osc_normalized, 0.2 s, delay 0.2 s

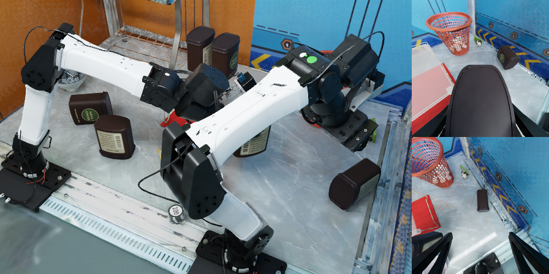R 207 -424 279, 51 -28 -81, -50 -87 -1, 94. L 238 -214 195, 61 -59 -54, -68 -73 3, 70. Camera -437 -434 807, 66 32 -68, 44 -90 0

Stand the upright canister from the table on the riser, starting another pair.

[0.000, 0.000, 0.000, 0.000, 0.000, 0.000, -1.00, 0.009, 0.148, 0.078, -0.001, 0.000, 0.057, 0.39]
